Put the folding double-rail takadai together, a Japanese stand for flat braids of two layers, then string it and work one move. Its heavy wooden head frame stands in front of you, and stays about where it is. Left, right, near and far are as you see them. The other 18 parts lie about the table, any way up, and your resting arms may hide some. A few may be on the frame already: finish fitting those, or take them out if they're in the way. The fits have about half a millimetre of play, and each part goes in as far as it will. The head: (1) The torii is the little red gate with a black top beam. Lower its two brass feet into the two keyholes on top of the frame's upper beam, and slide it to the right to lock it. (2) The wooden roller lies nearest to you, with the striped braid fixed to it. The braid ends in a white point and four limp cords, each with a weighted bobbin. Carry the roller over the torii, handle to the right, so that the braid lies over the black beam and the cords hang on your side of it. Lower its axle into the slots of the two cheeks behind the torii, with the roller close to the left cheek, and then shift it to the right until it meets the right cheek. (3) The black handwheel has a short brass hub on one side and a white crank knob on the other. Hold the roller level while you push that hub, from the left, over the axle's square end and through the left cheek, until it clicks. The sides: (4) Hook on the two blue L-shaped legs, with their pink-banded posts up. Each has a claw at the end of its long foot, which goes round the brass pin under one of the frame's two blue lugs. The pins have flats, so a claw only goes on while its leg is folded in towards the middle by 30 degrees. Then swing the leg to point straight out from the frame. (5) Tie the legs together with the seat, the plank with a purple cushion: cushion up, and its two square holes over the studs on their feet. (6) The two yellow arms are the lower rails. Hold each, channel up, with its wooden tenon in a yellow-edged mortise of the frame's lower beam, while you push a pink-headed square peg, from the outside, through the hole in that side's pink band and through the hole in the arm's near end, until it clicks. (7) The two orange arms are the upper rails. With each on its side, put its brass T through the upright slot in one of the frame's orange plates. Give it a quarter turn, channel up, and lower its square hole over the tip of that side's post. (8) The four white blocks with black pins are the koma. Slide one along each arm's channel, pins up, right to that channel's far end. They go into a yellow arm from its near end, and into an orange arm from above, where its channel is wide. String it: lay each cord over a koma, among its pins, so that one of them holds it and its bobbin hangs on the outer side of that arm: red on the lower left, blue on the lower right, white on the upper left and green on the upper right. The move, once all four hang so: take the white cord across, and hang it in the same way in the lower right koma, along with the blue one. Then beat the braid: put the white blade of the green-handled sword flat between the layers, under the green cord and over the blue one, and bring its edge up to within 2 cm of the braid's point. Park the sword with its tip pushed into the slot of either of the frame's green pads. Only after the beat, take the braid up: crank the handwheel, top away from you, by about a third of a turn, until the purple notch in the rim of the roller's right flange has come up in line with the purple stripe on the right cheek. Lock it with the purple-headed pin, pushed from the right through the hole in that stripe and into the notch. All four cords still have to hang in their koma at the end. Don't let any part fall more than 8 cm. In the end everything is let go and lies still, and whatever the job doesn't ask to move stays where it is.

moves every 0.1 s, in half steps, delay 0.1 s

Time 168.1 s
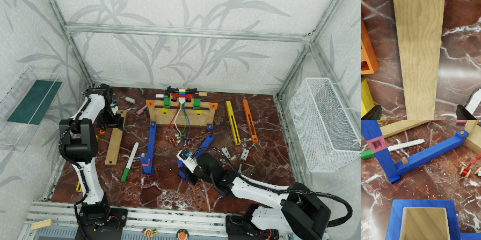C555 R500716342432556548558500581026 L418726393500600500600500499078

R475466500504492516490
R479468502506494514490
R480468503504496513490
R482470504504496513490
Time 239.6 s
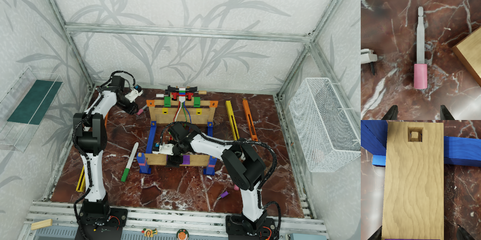C555 R484734358450586503502498600072 L439727427528589535580499440043

R513504490499500490500
R514506491497502492500
R511504491496500493500
R511504491496500493500
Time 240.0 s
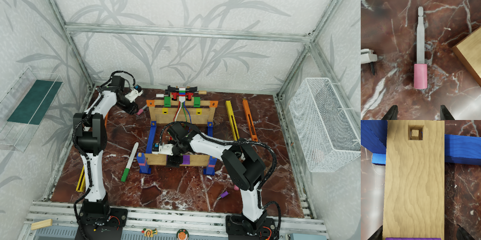C555 R484734358451587503503498600072 L439727427528589535580499440043

R510504490496500493500
R510502493497500494500
R510502493497500494500
R508502491497500494500
R508502491497500494500
R504502493
R500502492500502494500
R500502492500502494460
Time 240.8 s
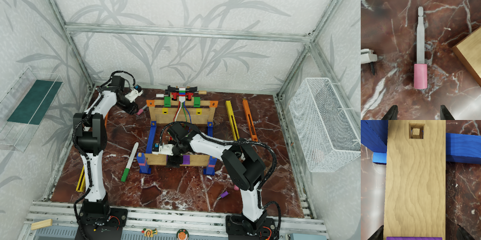C555 R484734357451587503502498600072 L439727427528589535580499440043

R501502490500502494460
R503500500501502496460
R504498504501504499460
R504498504501504499460
